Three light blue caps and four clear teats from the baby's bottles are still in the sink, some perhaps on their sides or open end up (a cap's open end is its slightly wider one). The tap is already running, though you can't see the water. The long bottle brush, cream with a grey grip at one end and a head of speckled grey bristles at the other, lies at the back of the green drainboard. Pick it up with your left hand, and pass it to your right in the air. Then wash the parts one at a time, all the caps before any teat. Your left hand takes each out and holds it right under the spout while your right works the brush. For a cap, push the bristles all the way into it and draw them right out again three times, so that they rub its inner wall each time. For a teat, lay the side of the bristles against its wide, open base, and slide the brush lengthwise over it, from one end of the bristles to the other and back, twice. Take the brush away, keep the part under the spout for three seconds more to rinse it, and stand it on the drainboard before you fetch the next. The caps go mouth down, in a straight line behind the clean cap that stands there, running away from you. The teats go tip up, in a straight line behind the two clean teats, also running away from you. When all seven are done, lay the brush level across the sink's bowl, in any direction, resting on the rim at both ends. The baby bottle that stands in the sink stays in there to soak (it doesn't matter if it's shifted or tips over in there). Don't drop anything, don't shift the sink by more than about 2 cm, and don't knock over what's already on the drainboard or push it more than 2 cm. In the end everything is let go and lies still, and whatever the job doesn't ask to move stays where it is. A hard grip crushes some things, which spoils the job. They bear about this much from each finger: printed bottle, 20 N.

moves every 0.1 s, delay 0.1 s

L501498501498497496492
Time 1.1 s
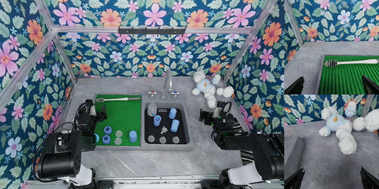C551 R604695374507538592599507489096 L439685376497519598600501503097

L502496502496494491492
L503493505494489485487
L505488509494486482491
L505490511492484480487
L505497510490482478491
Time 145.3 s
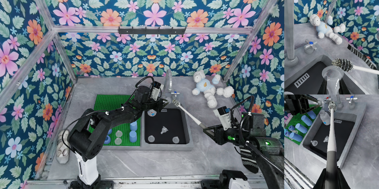C551 R577667330446565554584535542019 L539674376584534543554456428018

R497497499501498501490
R493495498501495502490
R492493497501494502490
R492493497501494501490
R494494498501495500490
R495494498501496499490
R495495506501496499490
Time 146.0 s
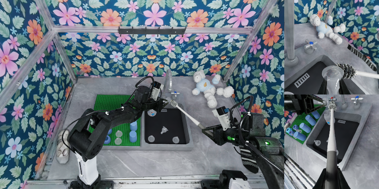C551 R575667330442563552581537545019 L539674376584534543554456428018

R495496513501496499490
R493497523502495499490
R491496529503494499490
R491494531505494499490
R491491531507494499490
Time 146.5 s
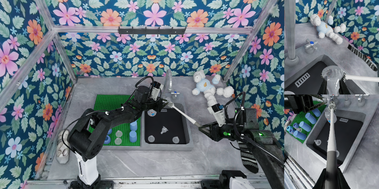C551 R572670336439566545578540548019 L538674376584534543555456429018

R493490524507496499490
R494488517507497499490
R497487510507498499490
R499488506505499499490
R503487498505500499490
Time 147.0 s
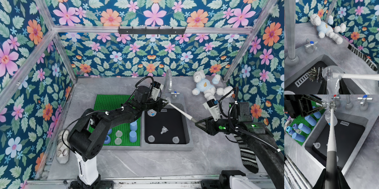C551 R571671340438565544577539551019 L538675376583534543555456429018

R505486491505502499490
R508485482504503499490
R508486475503503499490
R506491474501503500490
R504496474
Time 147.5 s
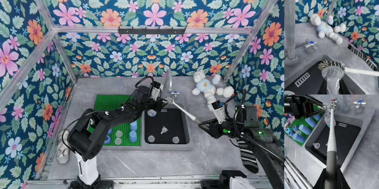C551 R574666335441563551580535548019 L538675376584534543555456429018

R502500481498501500490
R501501485
R498504497497498500490
R496505506497497500490
R493505516498495500490
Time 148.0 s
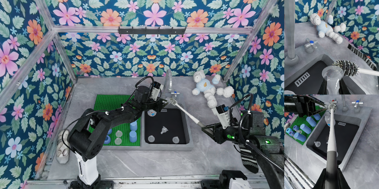C551 R574666332442563551581536547019 L538675376583535543555456429018

R490505525499494500490
R489502528502493500490
R490497528504494500490
R493492522506495500490
R494488517507496500490
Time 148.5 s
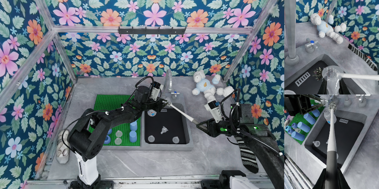C551 R572671340439566544578539549019 L538675376583535543555456429018

R496486510507497500490
R497488505505498499490
R501488496504500499490
R504488489504501499490
R507487480503503499490
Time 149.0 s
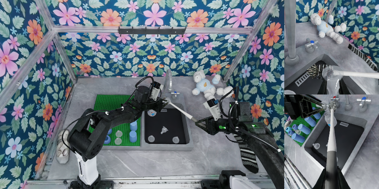C551 R571670340439565546578537551019 L538675376583534543555456429018

R508488474502503500490
R506492473500503500490
R505497474
R502502480497501500490
R501503485497500501490
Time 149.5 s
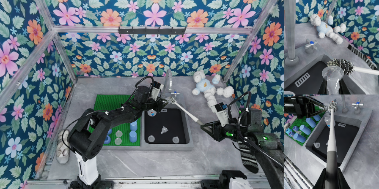C551 R575665332443563553581534547019 L538674376584534543555456429018

R500504490497500500490
R501505493496500500490
R504507494497502500490
R507508495498503500490
R511508487498507500490
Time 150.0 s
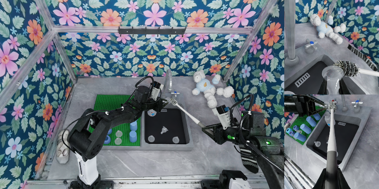C551 R576666330443563554582535545019 L538674376584534543555456429018

R514507479498509500490
R519502482501506494490
R523498489504503487490
R529495502505498482490
R535490510507496480490
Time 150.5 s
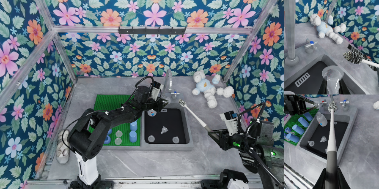C551 R586666327456564563589525537019 L538675376584534543555456429018

R534489513507496481490
R533490513508493481490
R530490513508492481490
R531489513508493482490
R522491510507493486490
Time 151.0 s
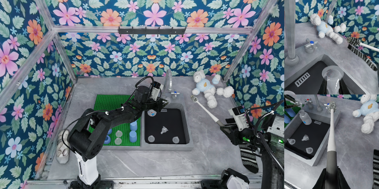C551 R599664333468568567592505539019 L538675376583534543555456429018

R519492509507494487490
R517491508507494489490
R517491509506495490490
R515491508505496491490
R511491507505496492490
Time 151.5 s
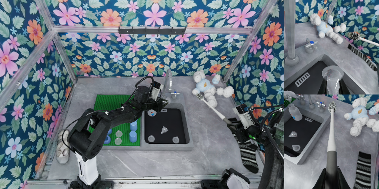C551 R606663336474568569590492542019 L538675376583534543555456429018

R510491506505497493490
R510491506504498494490
R510491506504498494490
R510492505504498495490
R508493504503498496490
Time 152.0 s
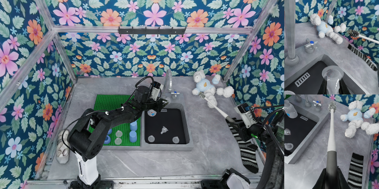C551 R610663338477567571589484543019 L538675376583534543555456429018

R505493503502498497490
R501493503502498498490
R501492502
R500493502
R500493501
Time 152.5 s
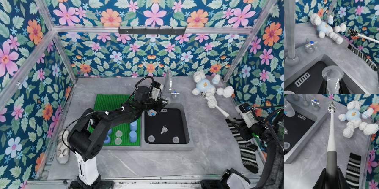C551 R611663338478567571588483543019 L538675376583534543555456429018

R500495501
R500497500
hold
hold
hold
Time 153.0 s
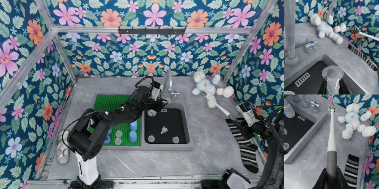C551 R611661339478566572588482544019 L538675376583534543555456429018

hold
hold
hold
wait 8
L489503498498497504490
L479507497495495508490
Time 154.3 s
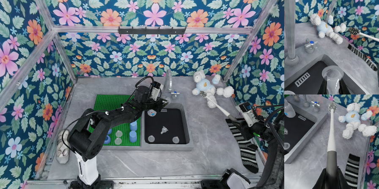C551 R611661339477566572588482544019 L538675376583535543555456429018

L466509495492492513490
L455506494490490516490
L447503493489490519490
L445505492488490520490
L460505492490494516490
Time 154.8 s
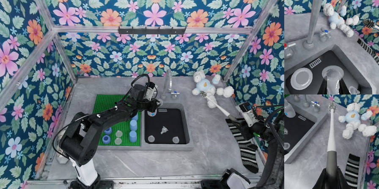C551 R611661339477566572588482544019 L524678375570555546570459442018

L461502490491495516490
L459500488490495516490
L463496489492496513490
L459494488492495514490
L457496484491496515490
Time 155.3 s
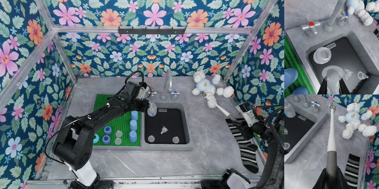C551 R611661339477566572588482544019 L511681373555572543581466452018

L463497484492497514490
L460499482491497514490
L458502479490497515490
L462501480491497514490
L461504479490497514490
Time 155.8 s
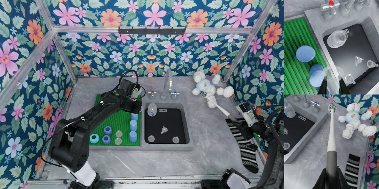C551 R611661339477566572588482544019 L497684368539585535588475460018

L460506477489498515490
L464505480491499513490
L464510479489499514490
L464514479488499515490
L470512482489499513490
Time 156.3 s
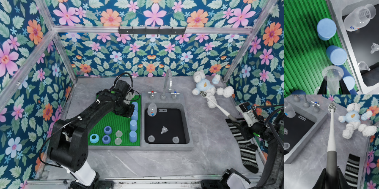C551 R611661339477566572588482544019 L485688361525594524592485465018

L470520483487499515490
L472524483485500515490
L476522485487500513490
L479521487486500513490
L483517489487500512490
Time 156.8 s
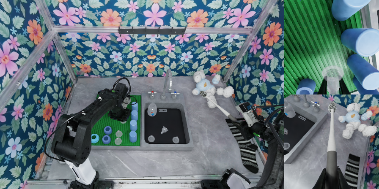C551 R611661339477566572588482544019 L477696358510599511594494467018

L485517490487500512490
L487513489489500510490
L490510489492500507490
L493507491495501504490
L494508492496500503490
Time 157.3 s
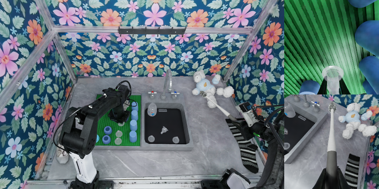C551 R611661339477566572588482544019 L475702357501600502594500467018

L495510492496501503490
L495513491496500503490
L495515490495500502490
L495513489495500502490
L495510490496500502490
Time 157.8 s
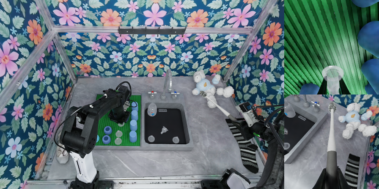C551 R611661339477566572588482544019 L474704358501600503594500467018

L495507490496500502490
L495506490496500502490
L495505490496500502490
L495505490496500502490
L495504491496500502490
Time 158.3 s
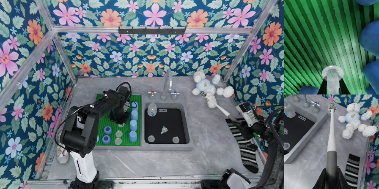C551 R611661339477566572588482544019 L474705357501600502594500467018

L496503493497500502490
L497502495497500501490
L498501496
L499501497
L499500498
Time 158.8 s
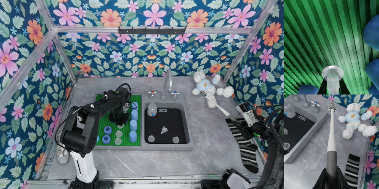C551 R611661339477566572588482544019 L474706356499600500594501467018

L499500498
L499500498
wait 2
L499500499499500500524
L500499499499500500524
L500499500500500500517
L503497504
L504496506503500499500
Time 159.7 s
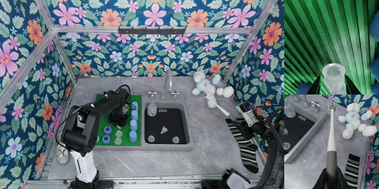C551 R611661339477566572588482544019 L472706354498600496594500467040

L504496506504500499500
L503496506503500499500
L503496506503500499500
L503496505503500499500
L503497504
L502497503
L501497502
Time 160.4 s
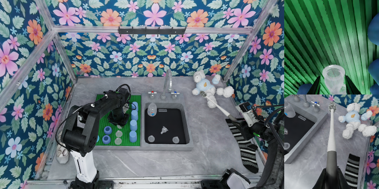C551 R611661339477566572588482544019 L473706355499600498594500467040

L500498501
L500498501
hold
hold
hold
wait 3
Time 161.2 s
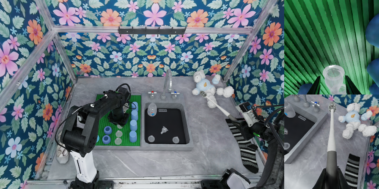C551 R611661339477566572588482544019 L473706355499600499594500467040

hold
L501490500500504500500
L501479500500508500500
L506464499500515500500
L509455495499520501500
L517456487497524502500
L522462480496526503500
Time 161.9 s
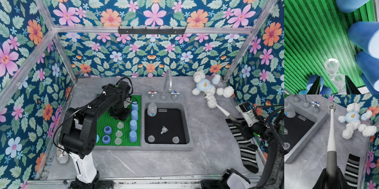C551 R611661339477566572588482544019 L477691359501600505589501454040

L527475473494526503500
L530485471494526504500
L521493477495519503500
L523501479496517503500
L526507480497517503500
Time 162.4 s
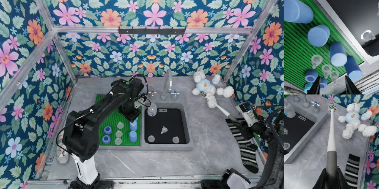C551 R611661339477566572588482544019 L490683351501600503572501430040

L527509482497516503500
L532515482497517502500
L532522485497516502500
L532527487497516503500
L534533488498517503496
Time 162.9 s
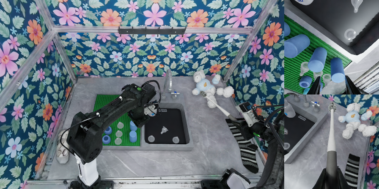C551 R611661339477566572588482544019 L504686344501600502554501416040

L533536489498517503500
L529536492498516502500
L518531494498511503500
L512530496498508503500
L508530496498506503500
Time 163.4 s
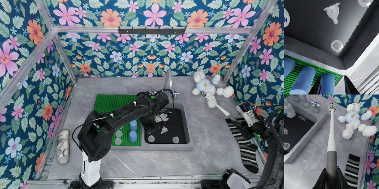C551 R611661339477566572588482544019 L514692342503600503542502409037

L508532496497505504500
L506532495497505504500
L505529495497504504500
L503526495497504504500
L503525495497504504500
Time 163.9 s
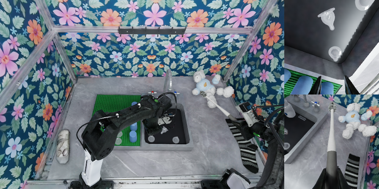C551 R611661339477566572588482544019 L517696341503600503539502408037

L503526495497504504500
L502527495497504504500
L501525495497503504500
L498523494497503505500
L497521494497502505500
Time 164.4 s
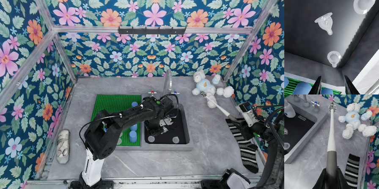C551 R611661339477566572588482544019 L519699342504600504537502407037

L496519494497502505500
L496519494496502505500
L495519494496502505500
L496517495497502504500
L497510496498502503500
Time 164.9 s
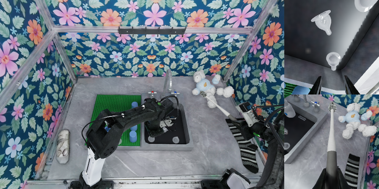C551 R611661339477566572588482544019 L518704340500600501536501407037

L500502499
hold
hold
hold
hold
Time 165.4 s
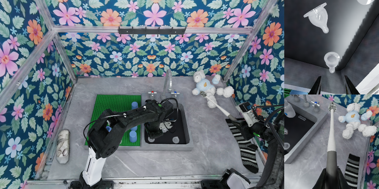C551 R611661339477566572588482544019 L518704340499600501535501406037

hold
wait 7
L499509500
L499516500
L499522500
L498524499
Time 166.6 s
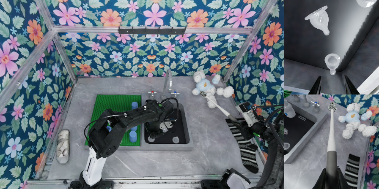C551 R611661339478566572588482544019 L519706340499600501535501406037

L498521500
L499517501
L500515501
L499515501
L498516500
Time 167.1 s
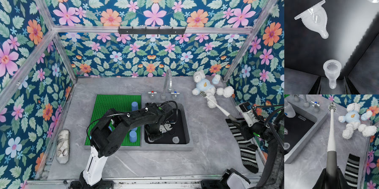C551 R611661339478566572588482544019 L519711340499600501535501406037

L497515500
L497512499
L497509500
L497507500
L496506499
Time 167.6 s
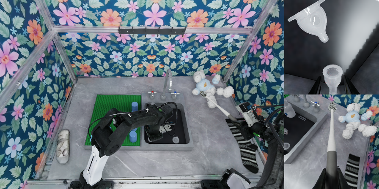C551 R611661339478566572588482544019 L519713341500600501535501406037

L496507499
L496507498
L497505499
L498503500
hold
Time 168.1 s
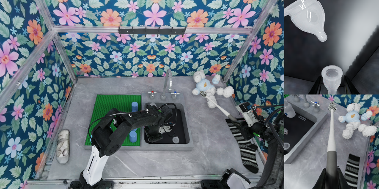C551 R611661339478566572588482544019 L518715340499600501535501406037

hold
hold
hold
L500500499500500500493
L500500499500500500493
L500499500500500500487
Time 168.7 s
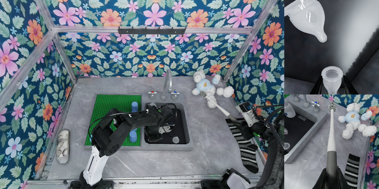C551 R611661339478566572588482544019 L518715340499600501535501406031

L500499501500500500487
L500499500500500500487
L500499500500500500487
L500499500500500500488
L500499500500500500489
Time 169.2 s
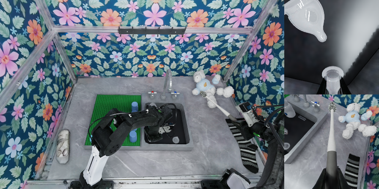C551 R611661339478566572588482544019 L518715340499600501535501406019

L500499500500500500489
L500499500500500500493
L500499500500500500493
L503493502501497497493
L506487505502495494490
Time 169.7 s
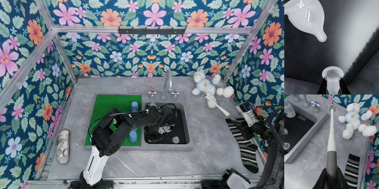C551 R611661339478566572588482544019 L518715340499600501535501406018

L511482508503491488490
L516476513505486482490
L520471517506483477490
L525469520507482474490
L528470522506482473490
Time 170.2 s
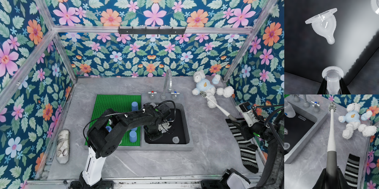C551 R611661339478566572588482544019 L522710344515599507548499412018

L530471523506483472490
L529470524505483472490
L529467525506484471490
L528464526506485469490
L527462527506485468490
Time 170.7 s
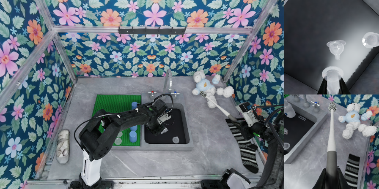C551 R611661339478566572588482544019 L528706350535592515561490422018

R489500498497500503490 L525460528506486468490
R478500496494500507490 L524457529507487467490
R465499492491500511490 L522455528507489468490
R459497489489502514490 L519453528507491468490
R465497489489504512490 L517455524507493472490
